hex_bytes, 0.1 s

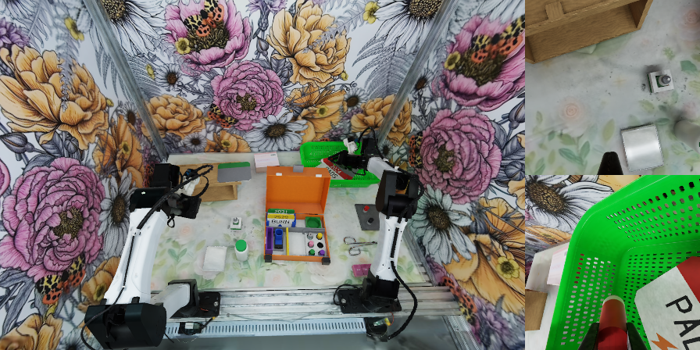R 335 768 749, -65 49 58, 69 71 17, 21. L -235 646 402, 11 88 46, 97 0 -23, 0. Camera 881, 0 76 65, 100 0 0

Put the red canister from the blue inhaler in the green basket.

7E28388457FA7FD7FCFFF800800800800800800FFA
